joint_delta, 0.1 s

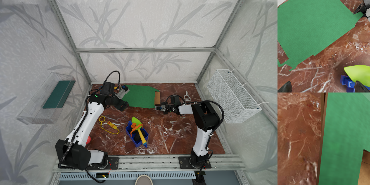R joints 12 114 55 12 -43 -77, 406 -95 34, 34 78 -53, 84 0 54, 3. L joints -15 77 76 -53 18 24, 323 166 246, 47 -44 -76, -69 -72 0, 83. Camera -133 63 882, 65 0 -76, -1 -100 -1

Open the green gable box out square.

R525455452498532625497 L500500500500500500501
